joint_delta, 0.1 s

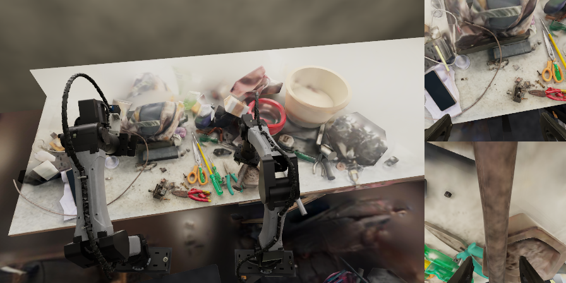R joints 9 112 87 -66 0 31, 357 -163 66, -2 -1 -100, -37 -93 1, 50. L joints 13 77 98 -83 5 12, 278 270 307, 49 2 -87, 0 -100 -2, 93. Camera -156 -21 972, 57 0 -82, 2 -100 2

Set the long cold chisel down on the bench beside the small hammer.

R500501486518501497499
